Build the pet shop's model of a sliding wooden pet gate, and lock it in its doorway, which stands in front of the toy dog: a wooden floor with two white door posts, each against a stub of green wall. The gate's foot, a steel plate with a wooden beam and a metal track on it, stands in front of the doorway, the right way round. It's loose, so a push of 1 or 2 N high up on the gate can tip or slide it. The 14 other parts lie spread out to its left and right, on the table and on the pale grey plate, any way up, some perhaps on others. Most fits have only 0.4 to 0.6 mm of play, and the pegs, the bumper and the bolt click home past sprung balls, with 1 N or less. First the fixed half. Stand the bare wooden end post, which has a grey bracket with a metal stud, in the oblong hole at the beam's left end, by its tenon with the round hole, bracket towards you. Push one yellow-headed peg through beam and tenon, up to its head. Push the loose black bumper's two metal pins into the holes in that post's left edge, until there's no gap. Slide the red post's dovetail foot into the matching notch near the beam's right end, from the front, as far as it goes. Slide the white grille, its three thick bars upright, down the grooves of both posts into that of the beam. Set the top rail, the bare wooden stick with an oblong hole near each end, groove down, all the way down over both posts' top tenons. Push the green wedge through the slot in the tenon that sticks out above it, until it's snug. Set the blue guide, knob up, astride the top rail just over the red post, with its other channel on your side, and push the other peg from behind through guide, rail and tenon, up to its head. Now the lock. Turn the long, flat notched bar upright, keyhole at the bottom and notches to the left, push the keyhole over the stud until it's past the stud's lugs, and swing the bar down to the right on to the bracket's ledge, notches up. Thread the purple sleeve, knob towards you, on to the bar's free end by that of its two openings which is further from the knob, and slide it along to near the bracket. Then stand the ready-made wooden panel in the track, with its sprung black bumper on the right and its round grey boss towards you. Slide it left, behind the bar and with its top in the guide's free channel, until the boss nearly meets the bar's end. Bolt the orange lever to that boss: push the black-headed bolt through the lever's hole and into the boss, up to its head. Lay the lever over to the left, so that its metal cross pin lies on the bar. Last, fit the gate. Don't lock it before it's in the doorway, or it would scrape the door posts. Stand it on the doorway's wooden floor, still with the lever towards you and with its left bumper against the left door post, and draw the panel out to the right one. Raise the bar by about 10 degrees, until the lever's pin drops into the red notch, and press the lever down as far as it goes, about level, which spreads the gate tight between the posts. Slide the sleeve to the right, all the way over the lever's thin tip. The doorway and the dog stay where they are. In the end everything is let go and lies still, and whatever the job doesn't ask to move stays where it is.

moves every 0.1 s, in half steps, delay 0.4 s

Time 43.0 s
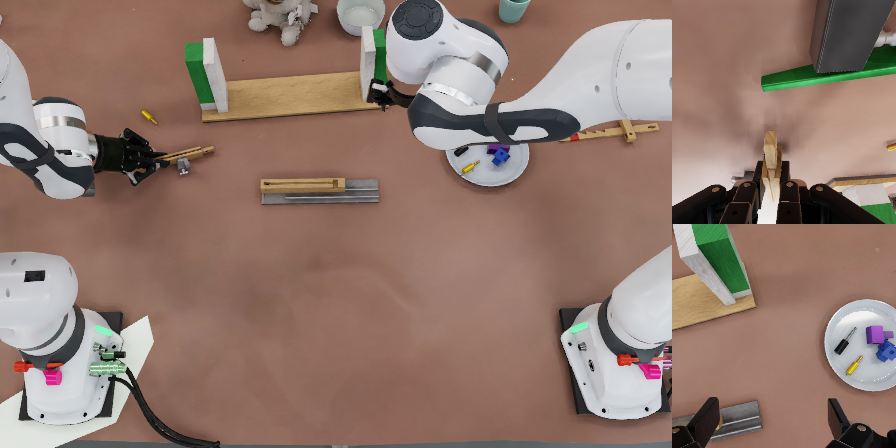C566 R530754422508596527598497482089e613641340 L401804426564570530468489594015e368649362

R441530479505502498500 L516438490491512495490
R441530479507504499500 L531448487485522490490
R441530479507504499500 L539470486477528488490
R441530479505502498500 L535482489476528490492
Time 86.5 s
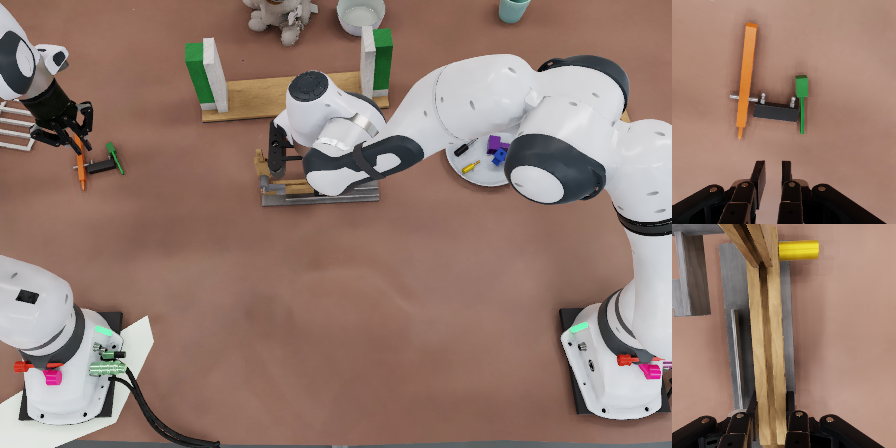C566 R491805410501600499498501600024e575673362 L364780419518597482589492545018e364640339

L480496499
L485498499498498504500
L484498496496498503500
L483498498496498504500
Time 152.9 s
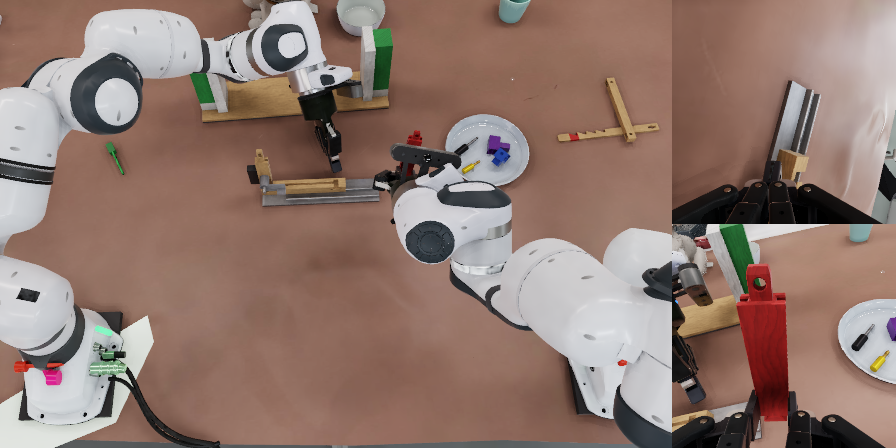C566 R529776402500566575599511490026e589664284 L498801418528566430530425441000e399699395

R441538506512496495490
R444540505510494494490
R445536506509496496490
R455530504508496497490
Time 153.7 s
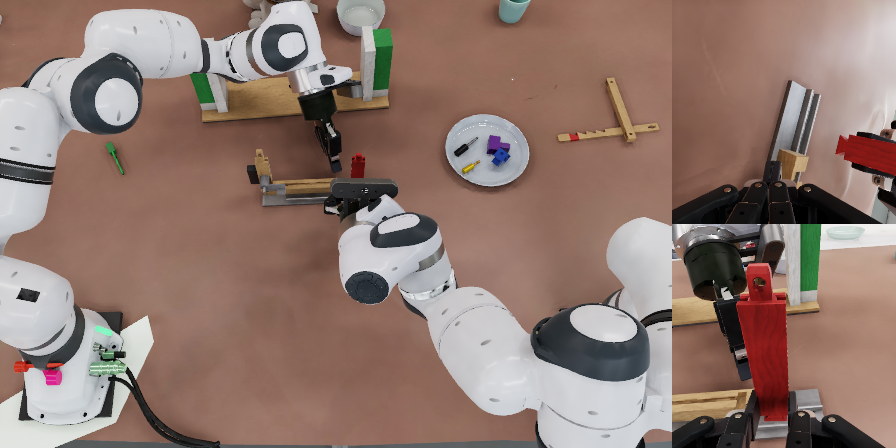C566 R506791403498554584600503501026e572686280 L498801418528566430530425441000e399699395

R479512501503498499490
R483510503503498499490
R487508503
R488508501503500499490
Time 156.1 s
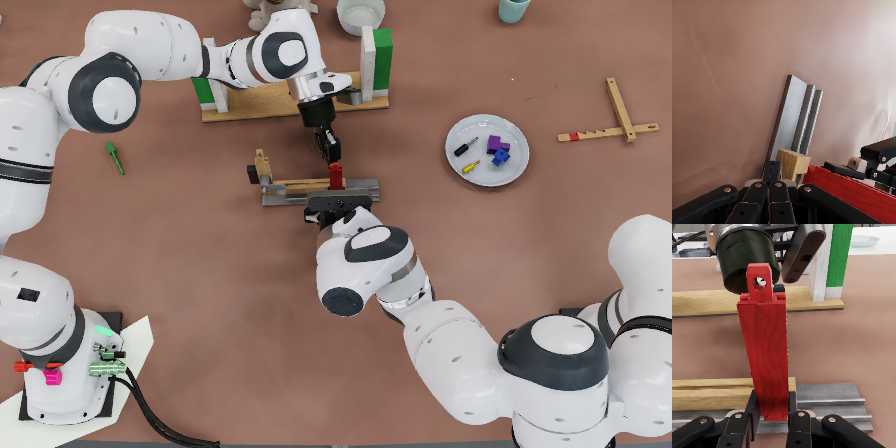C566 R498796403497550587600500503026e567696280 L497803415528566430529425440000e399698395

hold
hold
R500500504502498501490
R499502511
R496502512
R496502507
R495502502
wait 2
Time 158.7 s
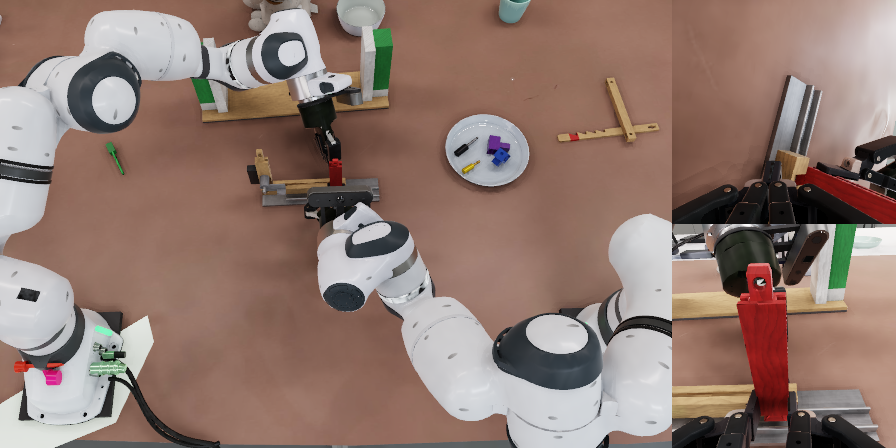C566 R498797406496550587600501504026e566698281 L498803415528566430529425441000e399698395

R500500504
R499500511
R499500515
R499500515
R499500511
R498500508
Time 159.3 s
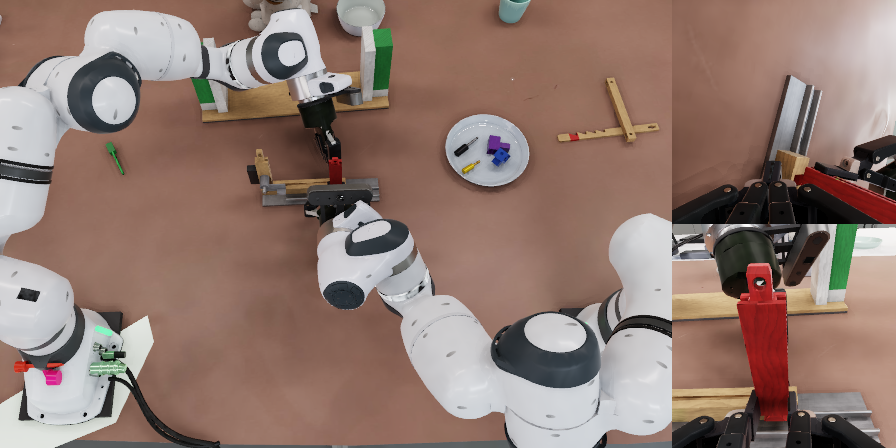C566 R498797407496549587600500504026e565698282 L498803415528566430529425441000e399698395

R499500511
R499500511
R498500508
hold
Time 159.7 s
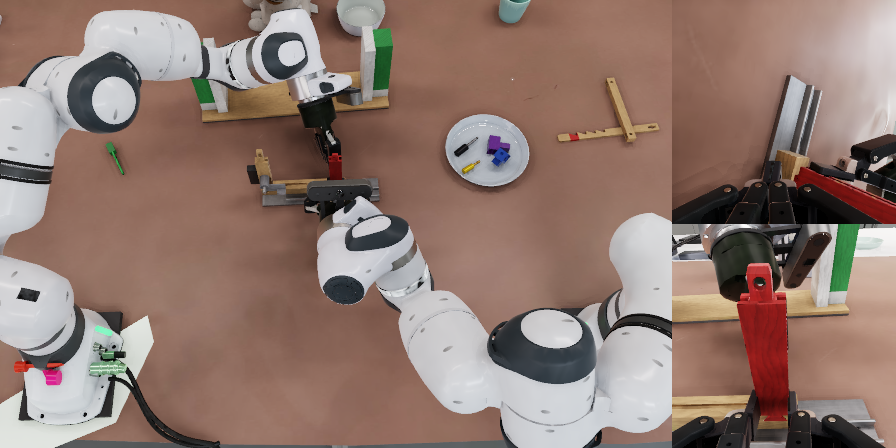C566 R498797409496549587600501504026e564698283 L498803415528566430529425441000e399698395

hold
hold
R499500502499498502514
R499500502499498502511
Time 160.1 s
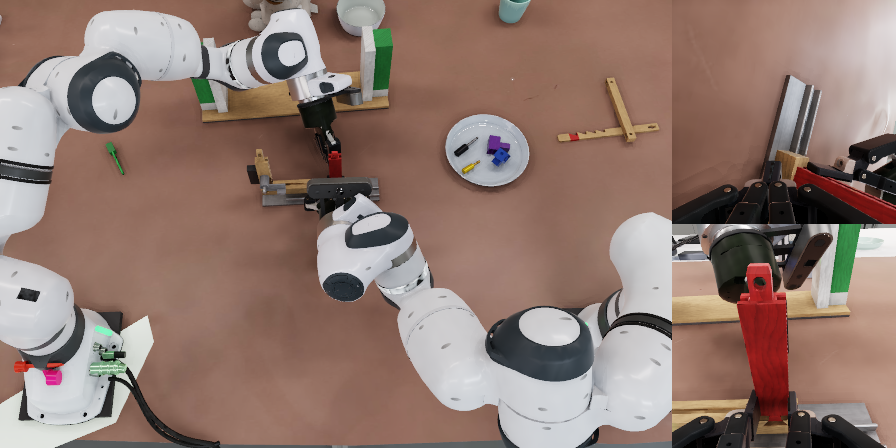C566 R498797410496549587600501504026e564699284 L498803415528566430529425440000e399698395

R499500502500498500511
hold
hold
hold
hold
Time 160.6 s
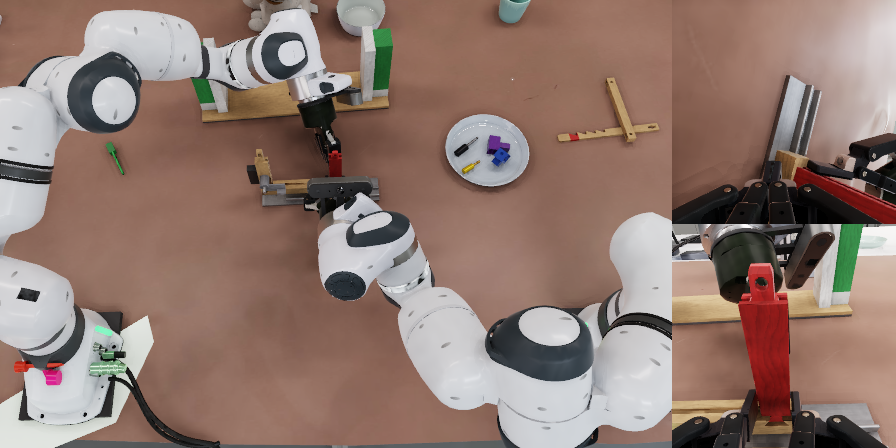C566 R498797411495550587600501505037e564699284 L498803415528566430529425440000e399698395

hold
hold
hold
hold
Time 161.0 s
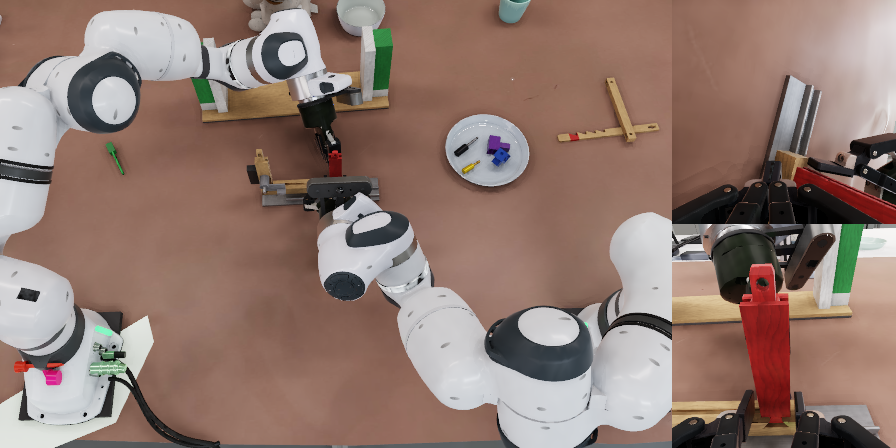C566 R498797411495549587600501505037e564698283 L498803415528566430529425440000e399698395

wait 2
R502490483 L496488512
R503480463 L493474523503500499500
R507468445 L470460514508502493500
R511464443498502499500 L451456495513504488500
R536468464494502499500 L435460483514502489500
R558470482489502499500 L435464487516502490500
R572474494487500500500 L437474495514504489500
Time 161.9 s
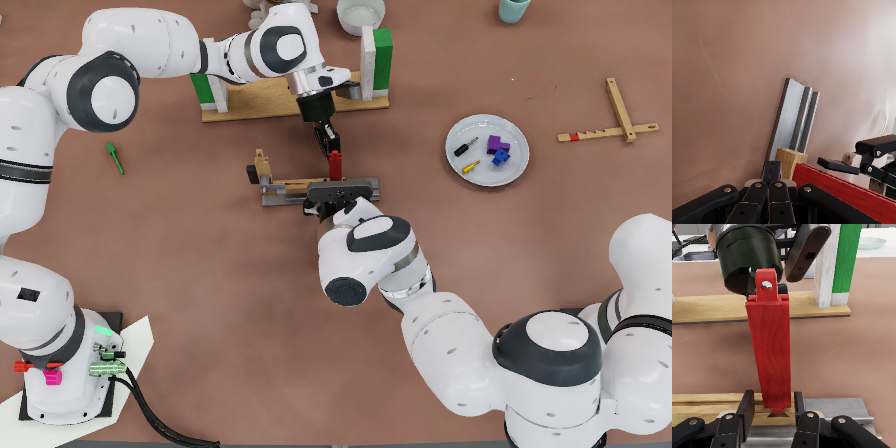C566 R498793404495550587600501505037e567695281 L496798418529568432527426438000e396693394

R566474489487500500500 L436482499513502491500
R566474489487500500500 L430492505511502492500
R565472490487500500500 L429494507510502494500
R567472496485500499500 L433494504510502494500
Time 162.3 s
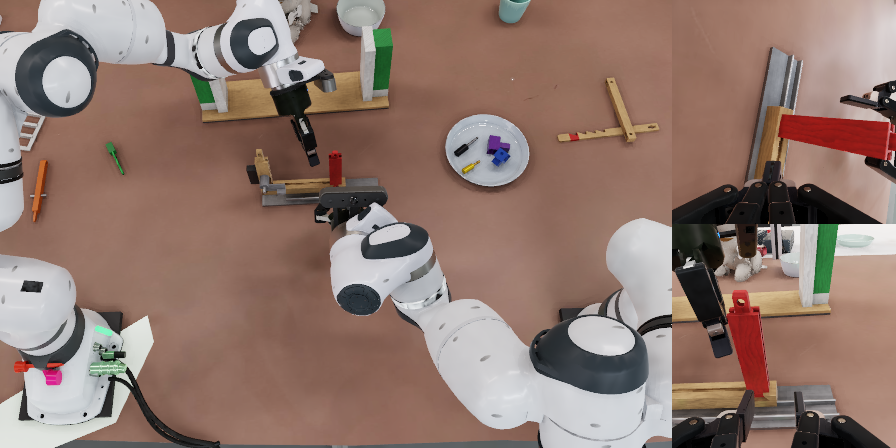C566 R508787399496555583600501504037e575684278 L483791417532572439520432430000e386678390

R566472498483500498500 L431494503512504495500
R564472501480500499500 L429494493512504495500
R565472504478500500500 L430494492512502495500
R564472506476500499500 L433496486512502495500
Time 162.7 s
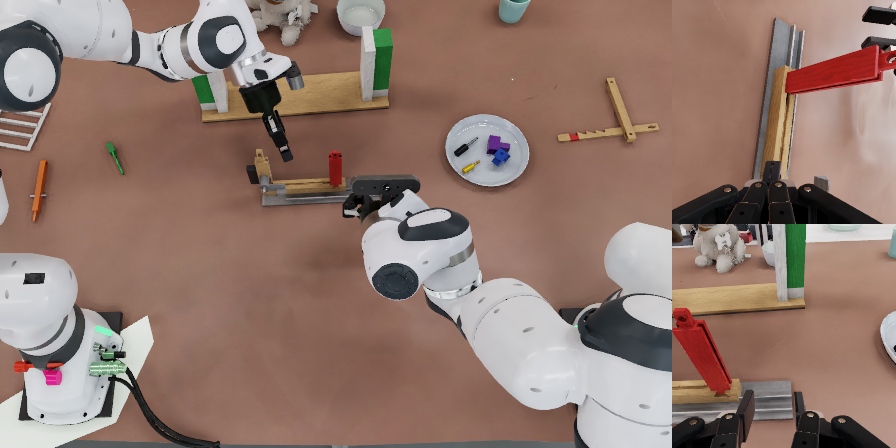C566 R521782397497563578600502503037e584670281 L468789419535575444516436424000e378668385

R564472506476500499500 L433496482512504495500
R564472510476502499500 L434494480511504496500e472464459
R563472512473502500500 L432496479511504496500
R561472517471500499500 L429496485511504496500
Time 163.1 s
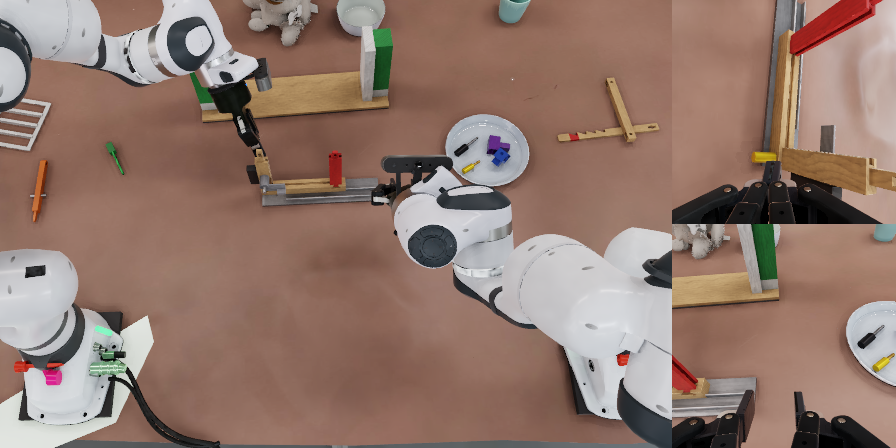C566 R535777398497574567600502502037e595655290 L454788419536578450512443419000e372660378

R562472520469500500500 L429496489511504496500
R558472527469500500500 L433494495511504496500
R554472530467500499500 L431496499511504496500
R547476540467502499500 L431496503511504496500
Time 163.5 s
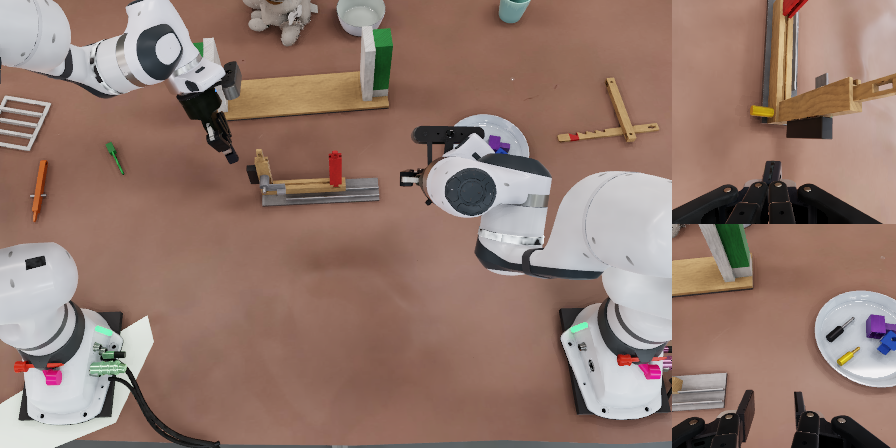C566 R548772401498585552600502501037e611644303 L439787416537581455508449414000e367653370

R542476546467502499500 L432496506510504498500
R534482553469500500500 L433496509510504498500
R528486559470500501500 L433496509510504498500
R513496567475500501500 L431496508510504498500
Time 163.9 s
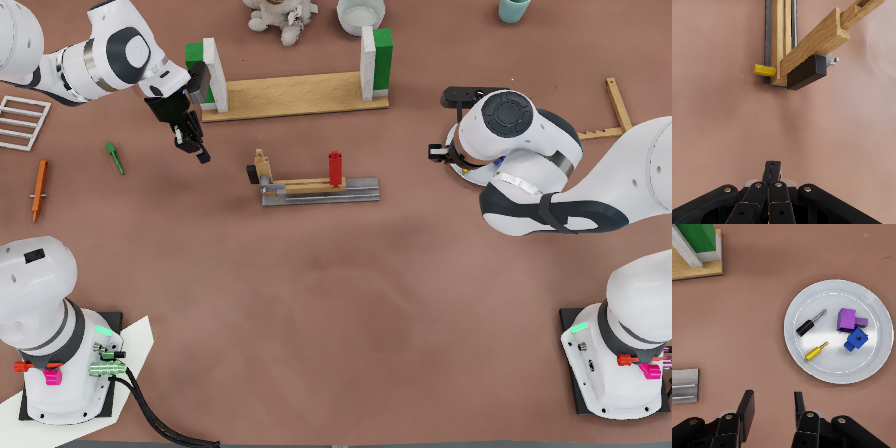C566 R560767408499595532600501499037e622639314 L425786416538584460504455411000e365649362

R506500572478500500500 L431496508510504498500
R499502573482502500500 L431496508509504500500
R500502572483502498500 L431496508509504500500
R499498542489500499500 L431496508509506500500
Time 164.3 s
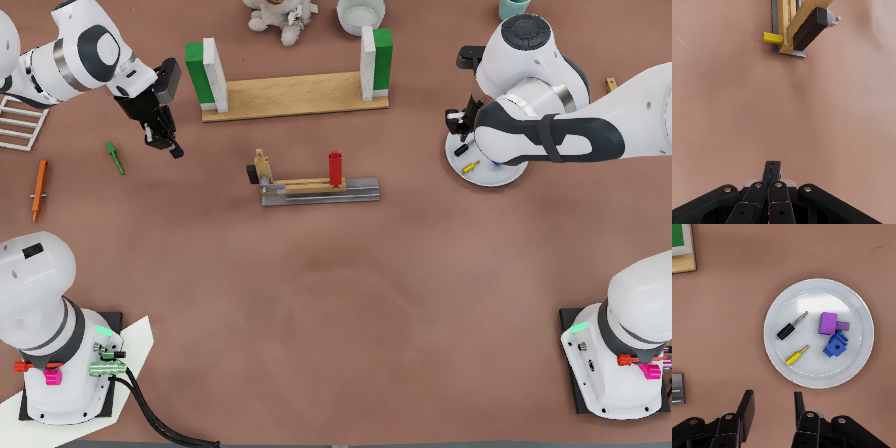C566 R567765419499599511600501498037e623638328 L410785419538586466501462407000e364646357

R499496515 L431496508509506500500
R500494496 L428498509508506502500
R499494497 L430496510508506502500
R500498504 L431496508508506502500
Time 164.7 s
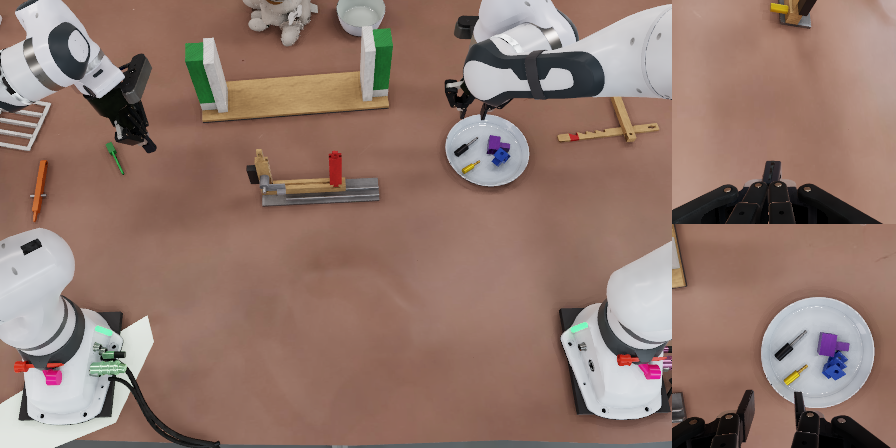C566 R567766432500600499600500497037e620640342 L396784422538588471499469405000e363644353

L431496508509504500500
L430496510508504502500
L430498510508506502500
L432500515508506502500
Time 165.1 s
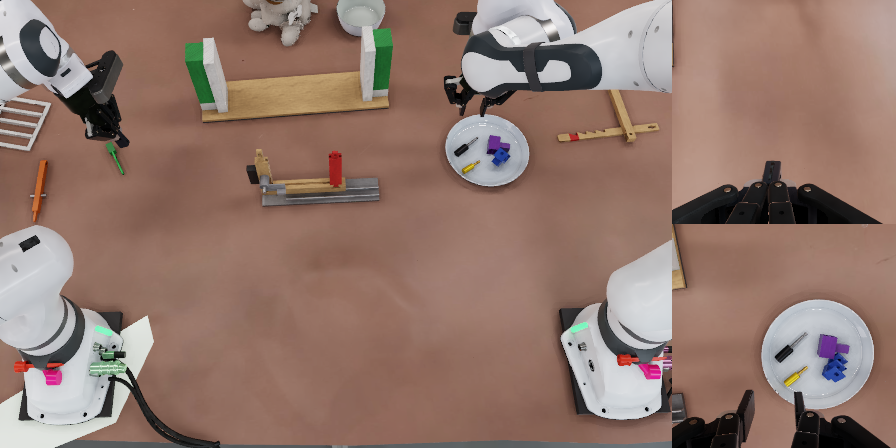C566 R567765432500600500600500497037e620640343 L382783424536590476496476403000e361643350

L432504515506504501500
L432508519505504503500
L435512523505504503500
L435512526504504502500
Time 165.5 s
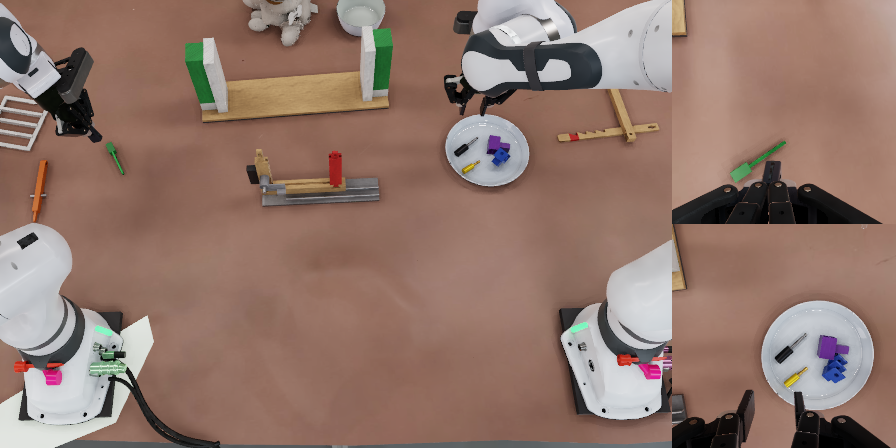C566 R567765432500600500600500497037e620640343 L367782427535592481493482402000e358643350

L436516524504504500500
L435516526504504502500
L435516526504504502500
L437514527504504502500
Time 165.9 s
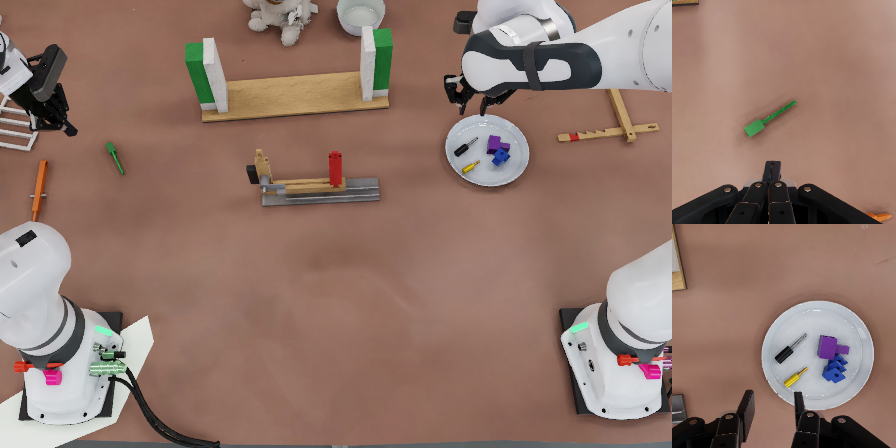C566 R567765432500600500600500497037e620640343 L353783431533593484491486401000e353645352

L436516528504504500500
L435514526504504502500
L436512528504504502500
L436508528504506502500
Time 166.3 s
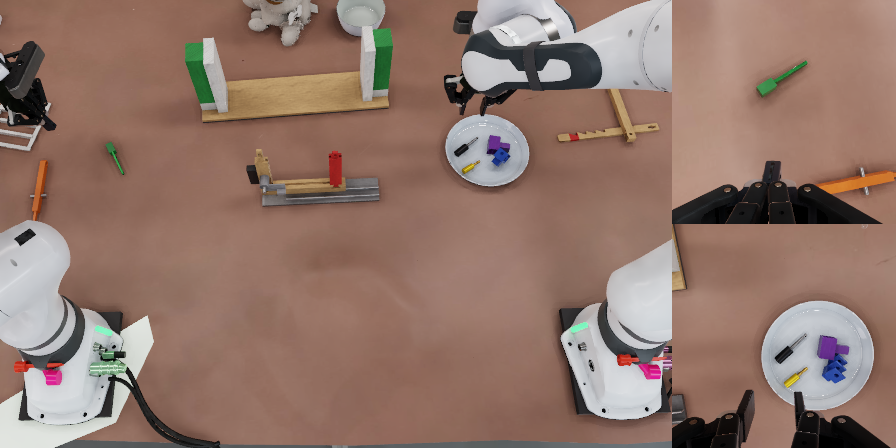C566 R567765432500600500600500497037e620640343 L340786437532594487489489401000e347649356

L436506528504506502500
L436502528505504503500
L438500529505504503500
L442500527504504502500
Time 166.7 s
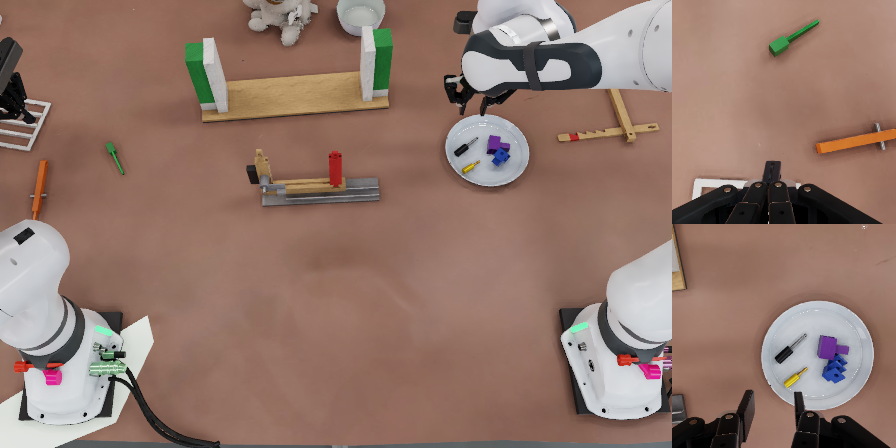C566 R567765432500600500600500497037e620640343 L326788443530595489487493401000e340653359

L451500522503504504500
L463500520e490514515
L482500509502504501500
L487502509
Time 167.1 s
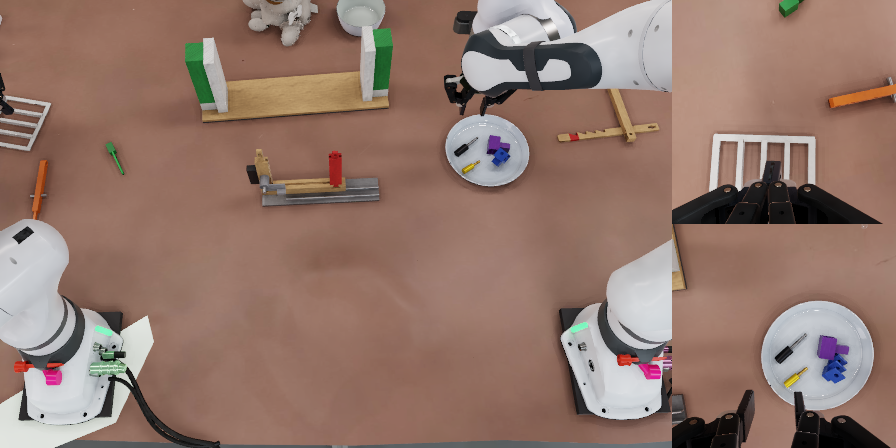C566 R567765432500600500600500497037e620640343 L313787449528596492484497401000e335657362

L484504510
L479502510502502501500
L483502507
L487502504
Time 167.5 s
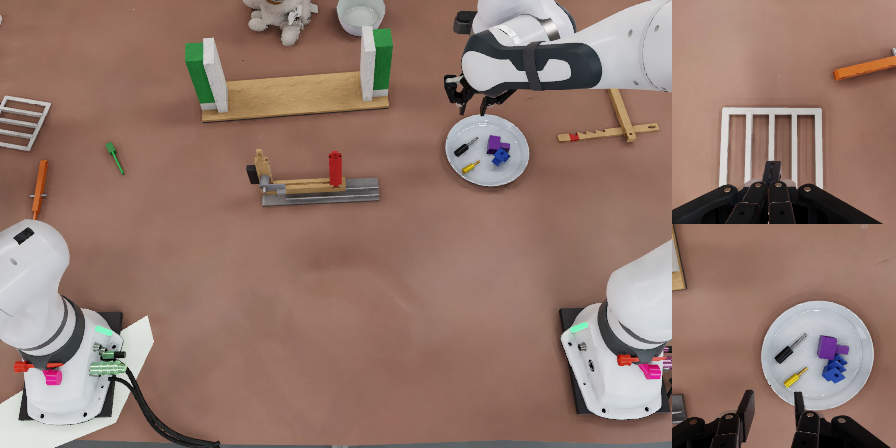C566 R567765432500600500600500497037e620640343 L308787451527596493482498402000e333659364

L486502506
L486502506500502500500
L488502505
L494502504
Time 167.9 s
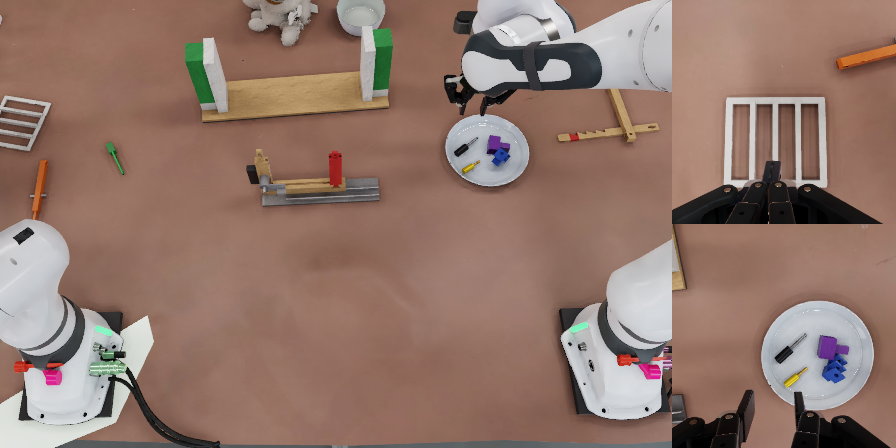C566 R567765432500600500600500497037e620640343 L304787453526596494482499402000e332660365

L497504501
hold
hold
hold
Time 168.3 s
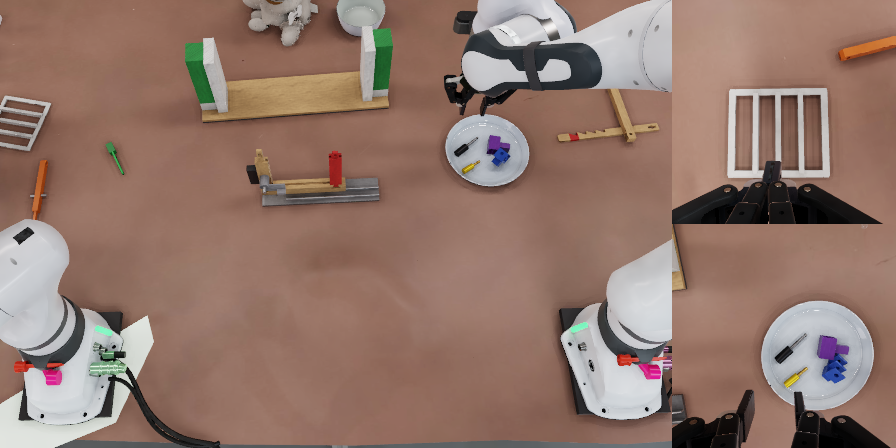C566 R567765432500600500600500497037e620640343 L302787454526596494481499402000e331661365

hold
hold
hold
L500500500502500501522
L500500500502500501522
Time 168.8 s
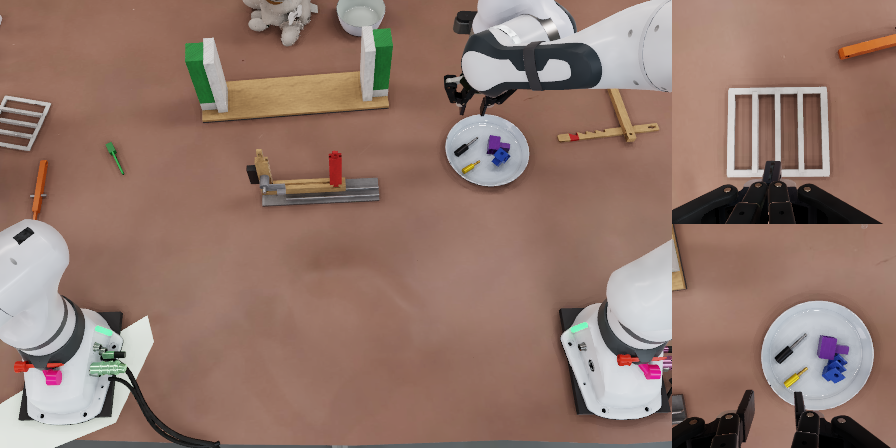C566 R567765432500600500600500497037e620640343 L302787454526596494481499402000e331662366

L501500498500500500520
L502500496500500500510
hold
hold
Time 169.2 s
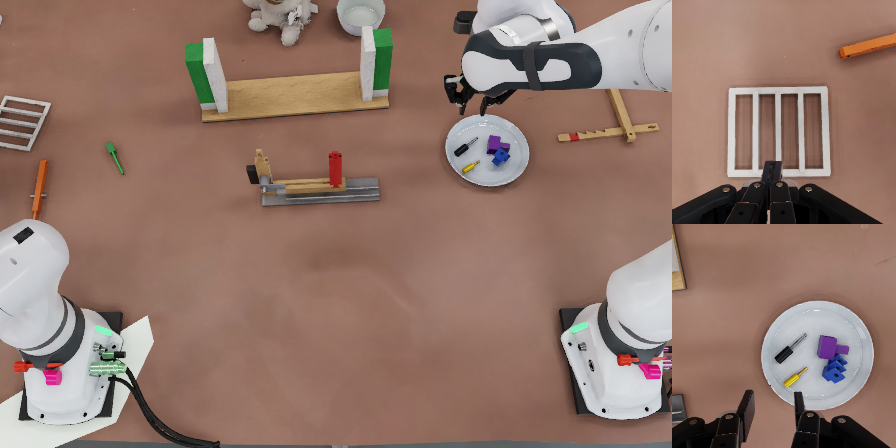C566 R567765432500600500600500497037e620640343 L301787455526596495481500402012e331662366

hold
hold
hold
hold
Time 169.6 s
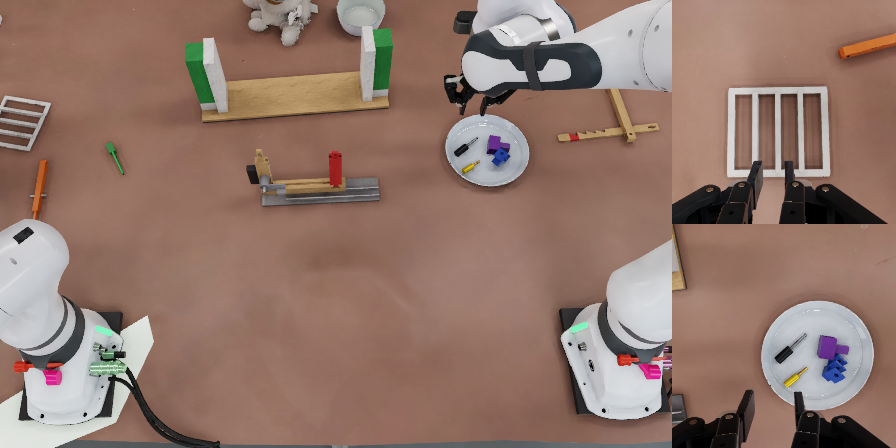C566 R567765432500600500600500497037e620640343 L302787454526596494481500402022e331661365

hold
L505522498
L513544497
L516560499
L513554500
L504532500
L503524499
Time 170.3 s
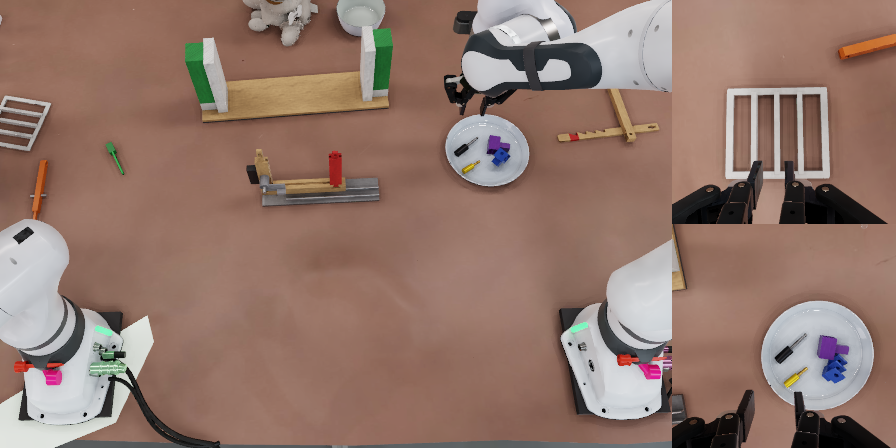C566 R567765432500600500600500497037e620640343 L303791453526596495481500402022e330662366

L504524500
L506528501
L503522499
L500516500
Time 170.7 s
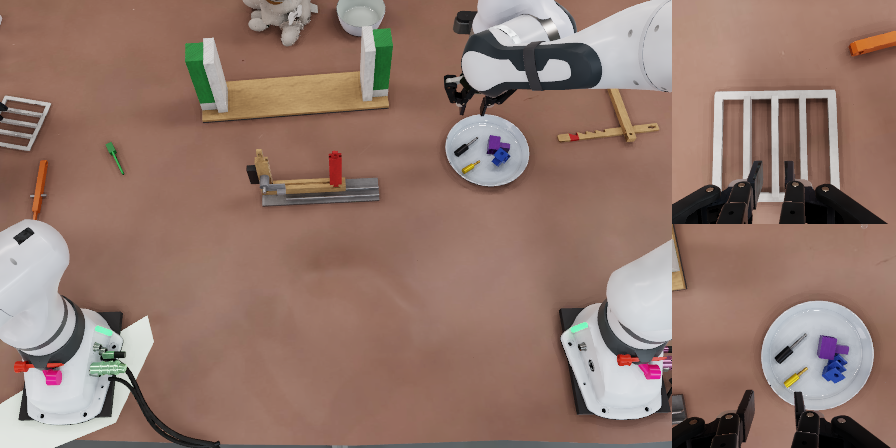C566 R567765432500600500600500497037e620640343 L305799453527596495481500402022e329665368

L500514500
L504516502
L502516501
L500512500
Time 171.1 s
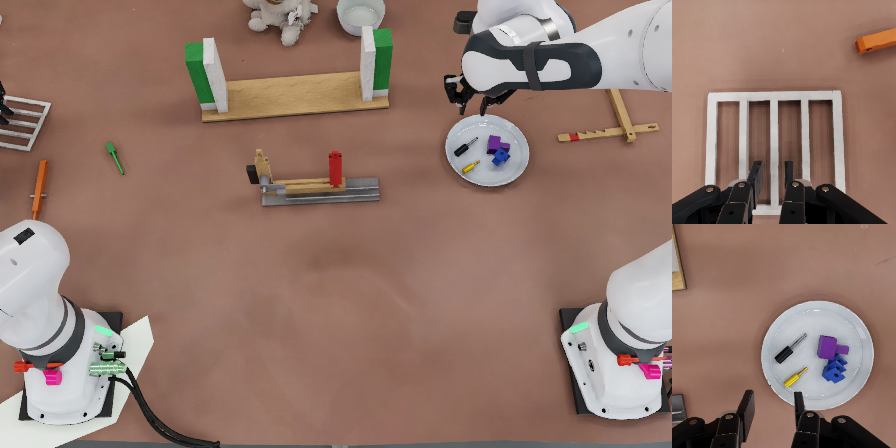C566 R567765432500600500600500497037e620640343 L306803453527596495481500402022e328667370

L500508500
L500506500
hold
hold
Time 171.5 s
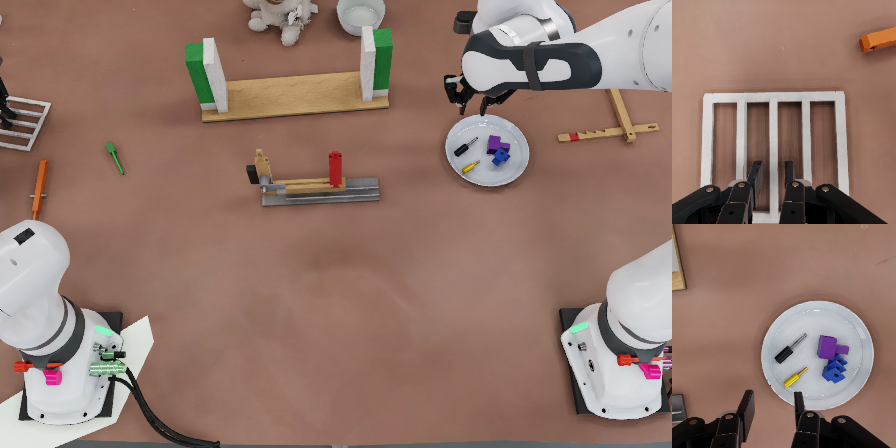C566 R567765432500600500600500497037e620640343 L307806453527596495481500402022e328668370

hold
L497502501501500503478
L499502502501500503478
L500502500499500502480
L501500498500500500491
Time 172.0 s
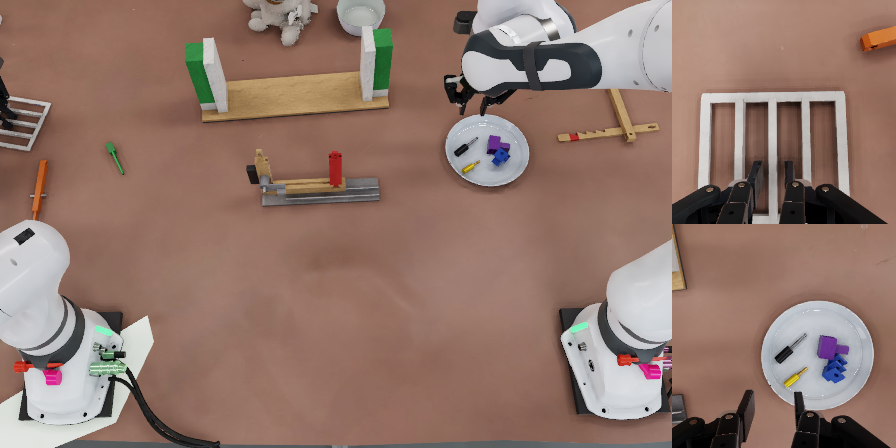C566 R567765432500600500600500497037e620640343 L307806453526596495481500402022e328668370

L498498499500500500493
L500498500500500500493
L500498500500500500493
hold
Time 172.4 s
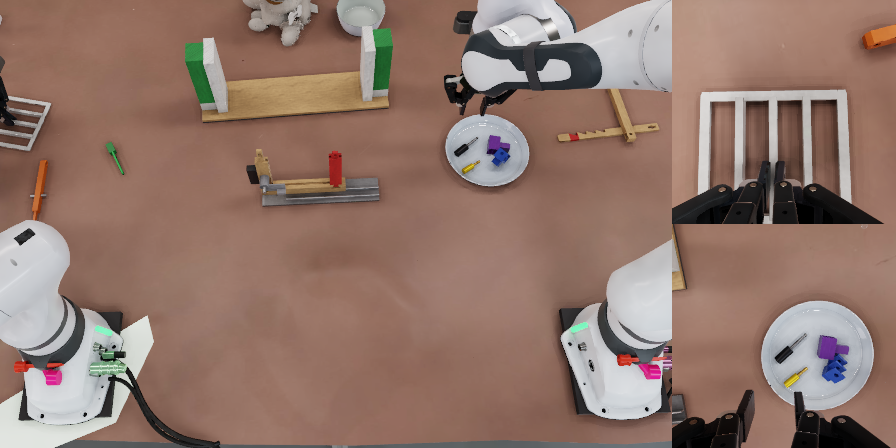C566 R567765432500600500600500497037e620640343 L307806453525597495481500402007e328668370

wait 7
R474490489502486505500 L500488500
R449482481503470513500 L500474500
R433476473503466517500 L501448498
R442478473503466517500 L504432497
R443480476504466515500 L521432499498504504493
R441480475504466515500 L537440498495508506493
R465486485502482510500 L531472500495506506493
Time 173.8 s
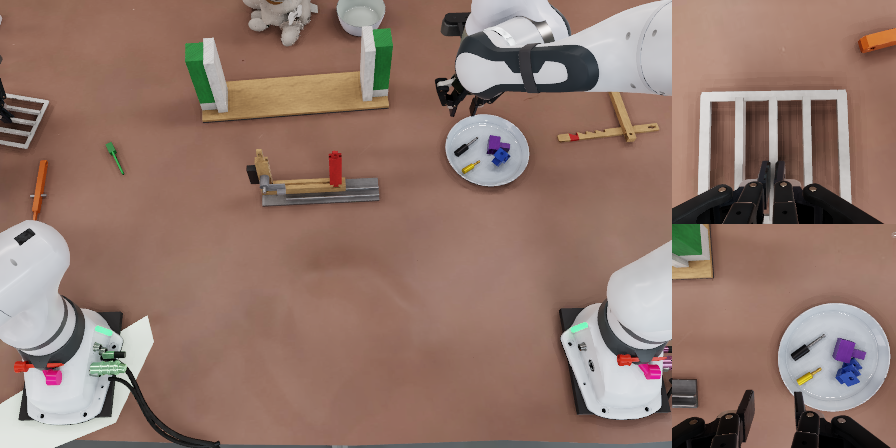C566 R558762429493600500599507514037e619640341 L307801453525597495481500402007e330665369

R464486486501482512500 L530474499494506508493
R454484484503470513500 L535472497493510510493
R435478474503464517500 L555456501492512512493
R437478475501466516500 L559450503492512512493
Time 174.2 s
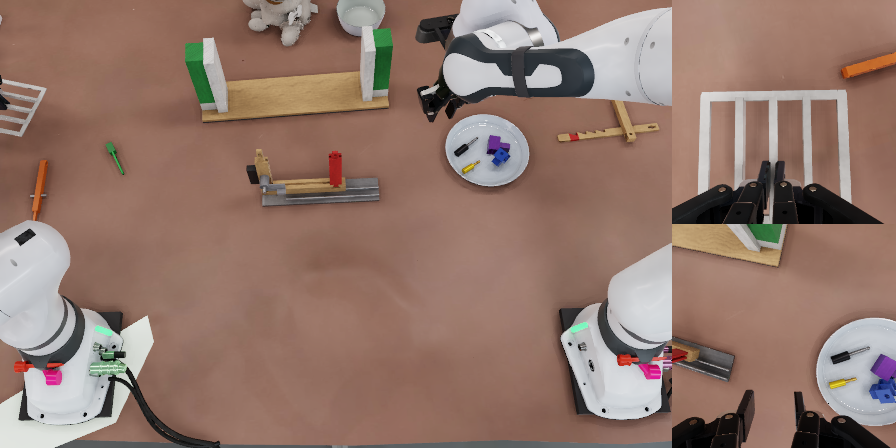C566 R547759424484599500593515535037e619640339 L313788454522597492477497403007e336658365

R440478476501466516500 L548460498492512512493
R439478478502466514500 L548464498492512512493
R438480476502466514500 L557464498493512514493
R440480476501466516500 L555462497492512516493
